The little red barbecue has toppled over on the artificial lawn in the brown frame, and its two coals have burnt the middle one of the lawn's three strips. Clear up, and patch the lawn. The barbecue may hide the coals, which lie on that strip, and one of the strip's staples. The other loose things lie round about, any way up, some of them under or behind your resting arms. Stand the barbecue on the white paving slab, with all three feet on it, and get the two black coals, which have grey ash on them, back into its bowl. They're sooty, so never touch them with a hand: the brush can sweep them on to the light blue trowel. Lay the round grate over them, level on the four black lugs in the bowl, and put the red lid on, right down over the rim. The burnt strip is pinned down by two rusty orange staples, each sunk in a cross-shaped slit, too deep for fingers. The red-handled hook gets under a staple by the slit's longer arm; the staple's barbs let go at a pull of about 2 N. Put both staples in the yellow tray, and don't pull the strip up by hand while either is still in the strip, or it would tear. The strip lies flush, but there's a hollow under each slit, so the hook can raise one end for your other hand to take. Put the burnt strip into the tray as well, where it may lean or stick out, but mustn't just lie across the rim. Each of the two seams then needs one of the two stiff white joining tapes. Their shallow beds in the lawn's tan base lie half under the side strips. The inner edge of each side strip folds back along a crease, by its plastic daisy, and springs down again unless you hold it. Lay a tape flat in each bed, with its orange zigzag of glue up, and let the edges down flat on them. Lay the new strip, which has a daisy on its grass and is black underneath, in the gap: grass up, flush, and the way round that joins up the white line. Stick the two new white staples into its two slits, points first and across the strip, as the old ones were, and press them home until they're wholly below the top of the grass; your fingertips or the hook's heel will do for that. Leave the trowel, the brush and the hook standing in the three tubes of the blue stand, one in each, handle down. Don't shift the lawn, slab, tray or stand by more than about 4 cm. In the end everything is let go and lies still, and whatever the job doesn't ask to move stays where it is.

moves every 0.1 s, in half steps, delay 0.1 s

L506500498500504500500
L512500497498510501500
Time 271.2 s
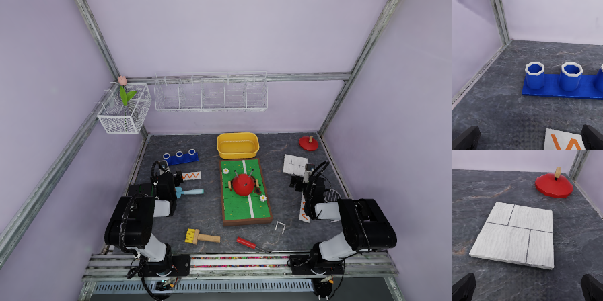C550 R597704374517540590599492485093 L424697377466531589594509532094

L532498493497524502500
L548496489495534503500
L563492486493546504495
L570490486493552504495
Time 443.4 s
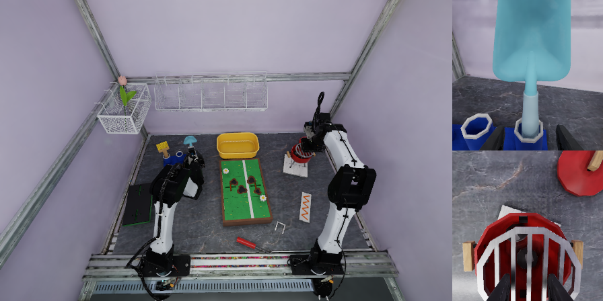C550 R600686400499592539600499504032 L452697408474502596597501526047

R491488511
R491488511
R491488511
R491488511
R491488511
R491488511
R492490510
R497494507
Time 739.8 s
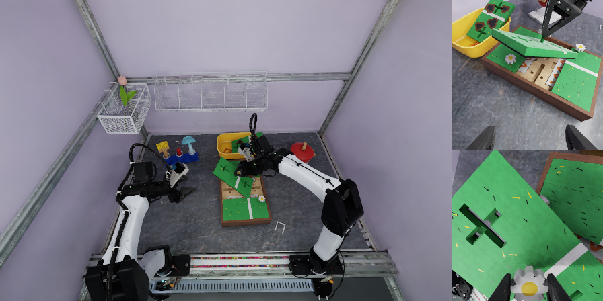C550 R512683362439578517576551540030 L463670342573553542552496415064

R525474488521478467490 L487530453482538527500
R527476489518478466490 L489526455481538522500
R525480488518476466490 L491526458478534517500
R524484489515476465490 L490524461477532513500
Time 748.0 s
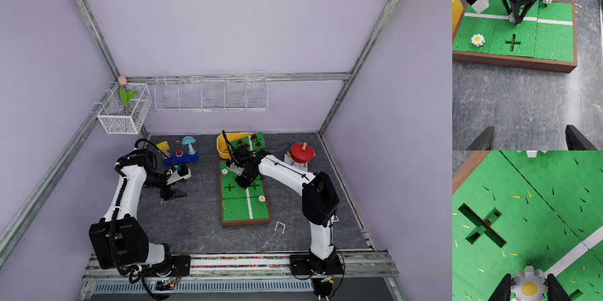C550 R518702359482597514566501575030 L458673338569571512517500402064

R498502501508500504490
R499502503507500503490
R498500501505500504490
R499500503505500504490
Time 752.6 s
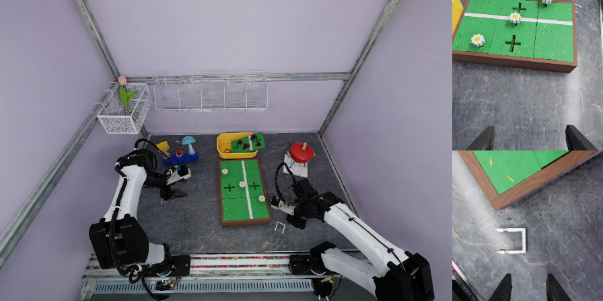C550 R565704318478597513545498589029 L458673338569571512517500402064

R501512487
R501512487
R501510487
R501510487
R501510487
R501510487
R501510487
R501510487
R500508490
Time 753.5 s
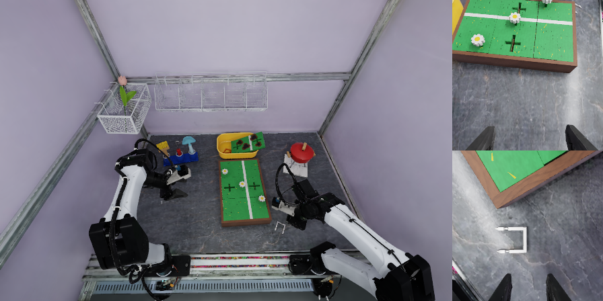C550 R565704317478597513545499589029 L458673338569571512517500402064

R501506494
hold
hold
hold
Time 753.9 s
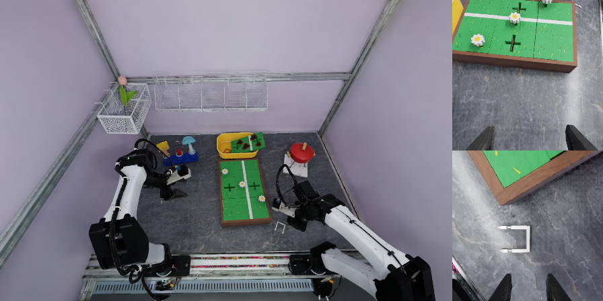C550 R566705316477597512545500589029 L458673338569571512517500402064

hold
R496512501
R494524502500498500500
R491540504
R488546508
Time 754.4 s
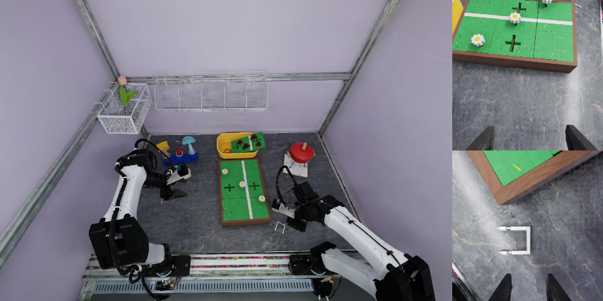C550 R566707316477597512545500589029 L458673338569571512517500402064

R487538509501498502500
R487530513
R486524515
R488522511
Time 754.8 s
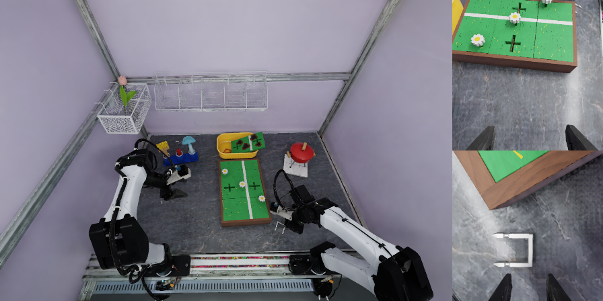C550 R565714316477597511543500590029 L458673338569571512517500402064

R488520508
R490518507
R490518507
R491518504
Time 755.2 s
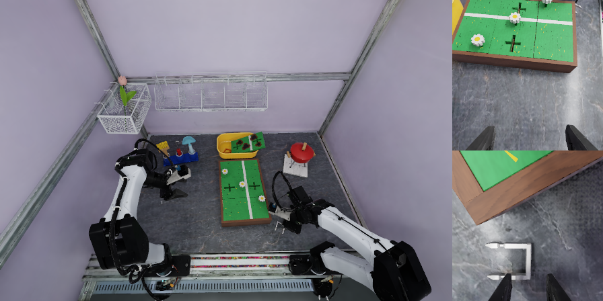C550 R564717317476596512543499590029 L458673338569571512517500402064

R491516504
R492516503
R495512503
R496508501
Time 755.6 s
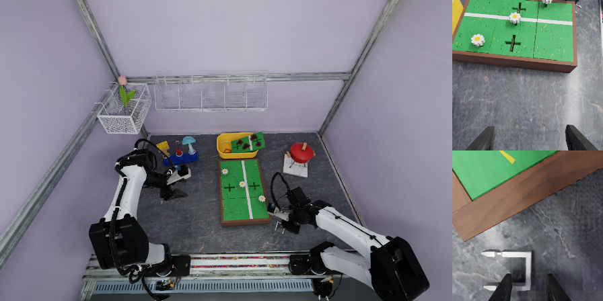C550 R563719318476596512543499590029 L458673338569571512517500402064

R496504501
R497502499
R499504498
R498504497
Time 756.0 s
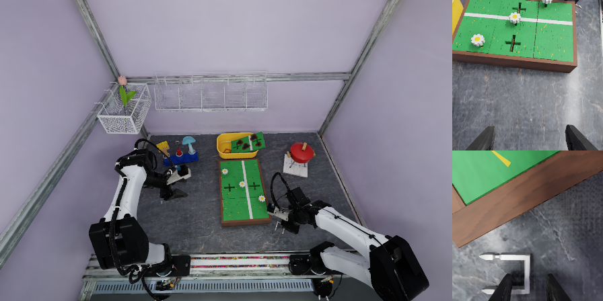C550 R563719318476596513543499590029 L458673338569571512517500402064

R498504497
R498504497
R498504497
R498504497
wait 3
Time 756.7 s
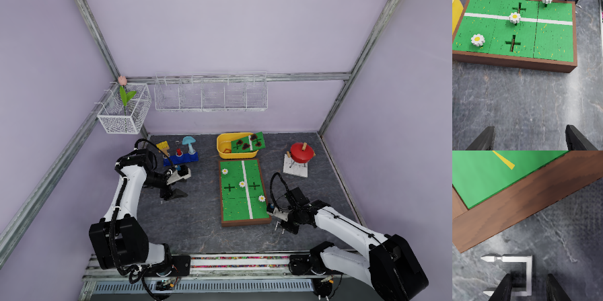C550 R562720318476596512543500590029 L458673338569571512517500402064

hold
R500502500499498498495
R500500500499498498495
R501500502501498497492
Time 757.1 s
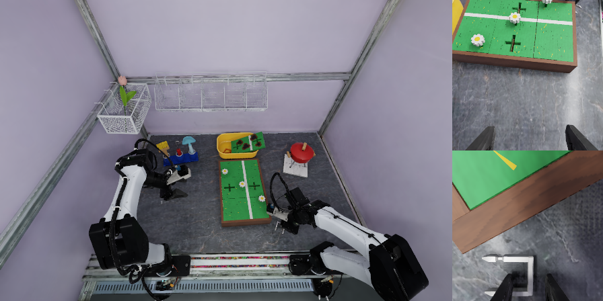C550 R562720318476596512544500590026 L458673338569571512517500402064

R504500502501498497492
R504500502501500497492
R506500501501500497492
R506500501501500497493
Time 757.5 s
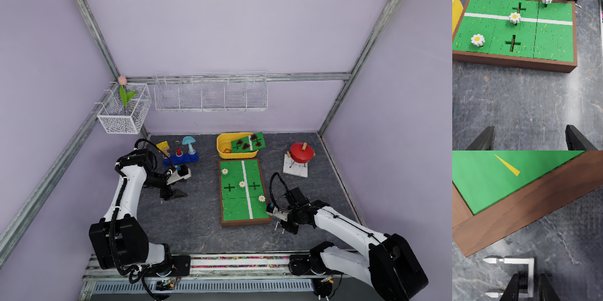C550 R562720318475596511543500590015 L458673338569571512517500402064

R506502501501500497495
R506500501501500497495
R507500503501500497495
R507500503
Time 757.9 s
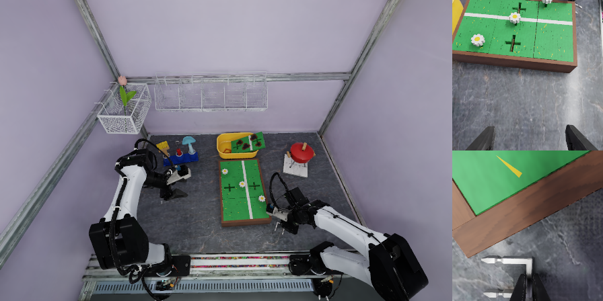C550 R562720318475596511543501590005 L458673338569571512517500402064

R507500503
R507500503
R507500503501500497506
R507500503
R507500503
R506500501
R506500501
R506502501
R506500501
R506500501
R506500501
R506500501
R506500501
R504500502
R504500502
R513492487494498495500
R523482473490498492500
R529466461484498491500
R532450454482498491500
R518430480494500495500
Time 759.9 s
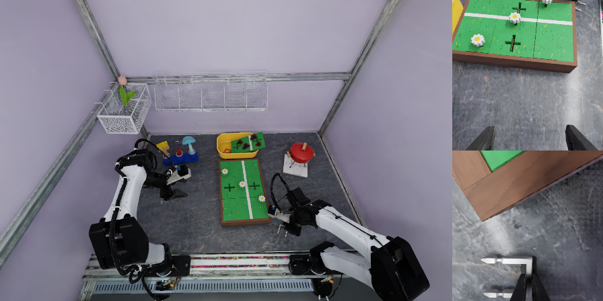C550 R565718314479598506543504590005 L458673338569571512517500402064

R507422503503500498500
R496420529518498502500
R487424545528498505500
R485438546528496505500
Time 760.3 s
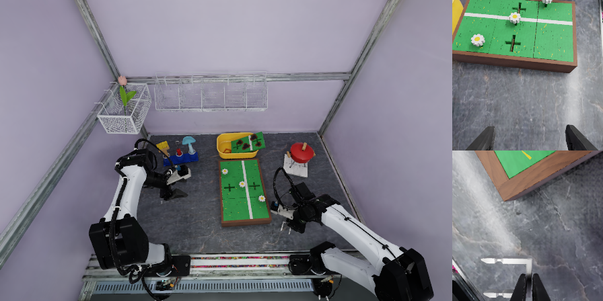C550 R565708315480597509543501590005 L458673338569571512517500402064

R475440548535490505500
R463440549541482506500
R450436551549476508500
R444432553553474510500
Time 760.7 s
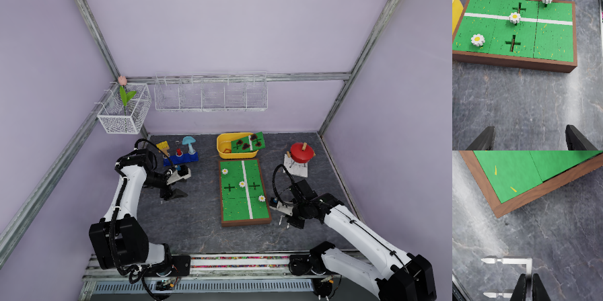C550 R563702320478595520538490592005 L458673338569571512517500402064

R438432552554472509500
R437432550556470511500
R436432548554470512500
R435432547555470513500
